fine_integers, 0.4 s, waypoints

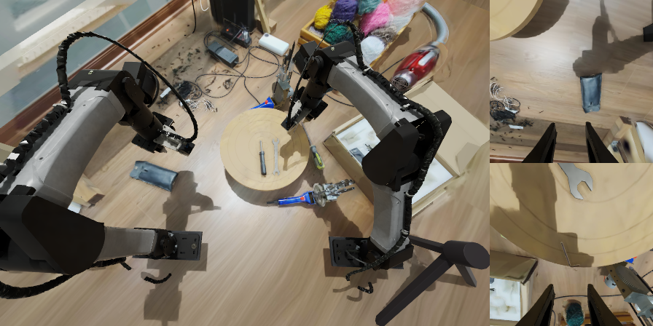R 435 -117 198, 3 2 -100, 66 75 3, 39. L 289 307 258, -1 1 -100, -92 39 1, 35. Camera 77 57 762, 31 3 -95, 3 -100 -2
43478,-11734,19759,11066,29212,412,3920,28937,30664,25761,17331,-26097,-187,3504

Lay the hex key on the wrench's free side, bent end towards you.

42518,-11819,18796,10913,29586,-265,3812,28941,30665,25777,17337,-26099,-182,3598
